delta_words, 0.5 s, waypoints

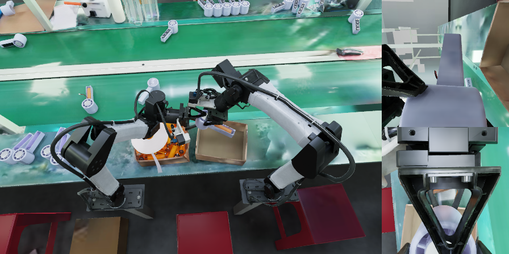R 44 674 398, -50 86 4, 6 -1 100, 59. L 29 701 403, 99 12 -5, -12 99 -1, 59. Camera 899, -2 89 46, 100 2 0

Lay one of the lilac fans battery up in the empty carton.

R near 1 tipnear 1 ccw 1 close 41 L right 0 open 33
